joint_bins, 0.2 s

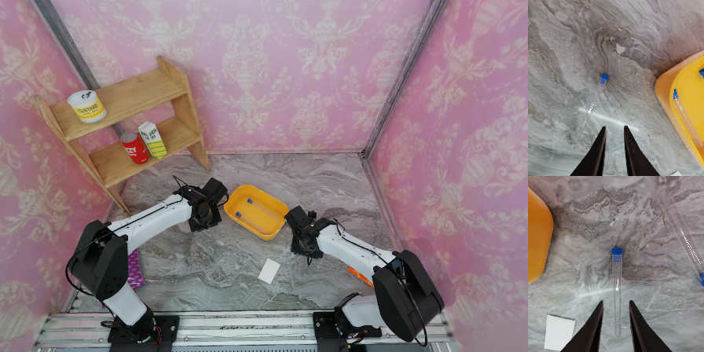R joints 32 78 43 -44 10 44, 226 -206 46, 24 -6 -97, -24 -97 0, 33. L joints -33 98 73 -53 -14 -55, 313 144 88, 29 10 -95, 37 -93 2, 23. Camera -115 -55 870, 64 -1 -77, -2 -100 0

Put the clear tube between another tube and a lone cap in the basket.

128 133 121 140 128 128 91 147 117 106 136 139 175 61
